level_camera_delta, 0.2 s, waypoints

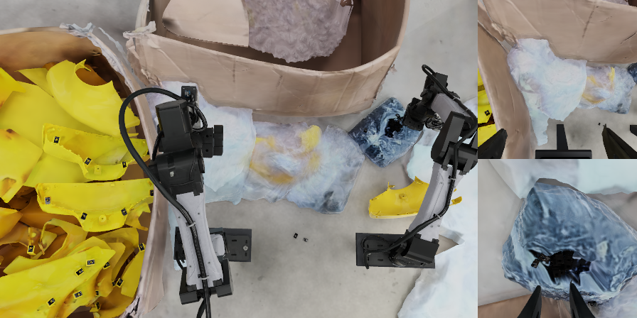R 594 1385 375, 0 100 0, -38 0 -92, 26. L -103 886 213, 3 88 48, 100 -1 -3, 92. Camera 1504, 0 99 17, 100 0 0

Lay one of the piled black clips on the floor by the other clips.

R499522492498503502499 L500500500
